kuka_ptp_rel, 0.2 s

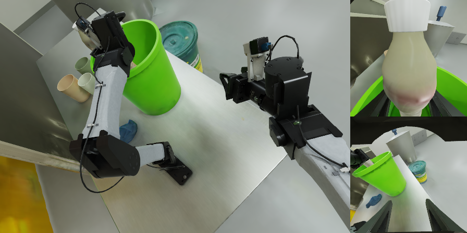R joints 54 115 100 -1 -17 16, 320 214 282, 31 91 -26, 85 -39 -35, 69. L joints 44 68 70 -22 -47 -22, 161 636 362, -4 97 -24, 99 7 12, 64. Camera 52 1 707, 14 53 -84, 65 -69 -32

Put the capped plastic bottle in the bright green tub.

R: GRIP(69.9)
L: PTP_REL {A1 -0.28, A2 1.57, A3 0.10, A4 -3.61, A5 -0.92, A6 1.41}
L: GRIP(50.2)
